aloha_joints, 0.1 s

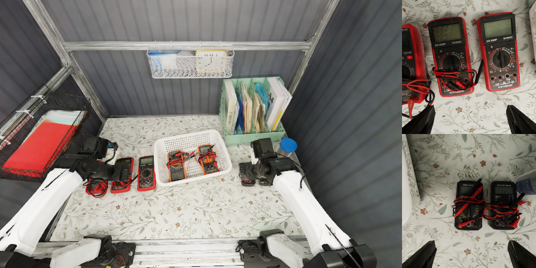R joints 6 67 54 -53 7 5, 270 -290 140, 41 -6 -91, 0 -100 7, 85. L joints -4 71 61 -61 -2 -4, 266 290 148, 32 0 -95, 0 -100 0, 84. Camera -52 -58 798, 63 -1 -77, -2 -100 0
[-0.062, 1.237, 1.066, -1.067, -0.037, -0.061, 0.97, 0.109, 1.170, 0.948, -0.922, 0.114, 0.082, 0.98]

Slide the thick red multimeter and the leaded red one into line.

[-0.062, 1.237, 1.066, -1.067, -0.037, -0.061, 0.98, 0.048, 1.226, 1.051, -1.077, 0.013, 0.056, 1.00]
